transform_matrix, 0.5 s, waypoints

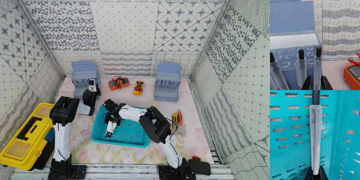R 290 105 20, 7 42 -91, 12 90 42, 9. L 575 236 102, 100 1 -2, 1 -100 -5, 18. Camera -115 -67 888, 63 0 -78, 0 -100 1
right matrix: -0.990 0.124 0.069 0.290 0.142 0.897 0.419 0.105 -0.010 0.424 -0.905 0.020; gripper: 0.009
left matrix: 0.017 0.008 1.000 0.575 -0.055 -0.998 0.008 0.236 0.998 -0.055 -0.016 0.102; gripper: 0.018

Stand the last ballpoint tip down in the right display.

right matrix: -0.971 0.233 0.057 0.291 0.240 0.935 0.262 0.090 0.007 0.268 -0.963 0.024; gripper: 0.000
left matrix: 0.086 0.005 0.996 0.544 -0.056 -0.998 0.010 0.236 0.995 -0.057 -0.085 0.112; gripper: 0.017
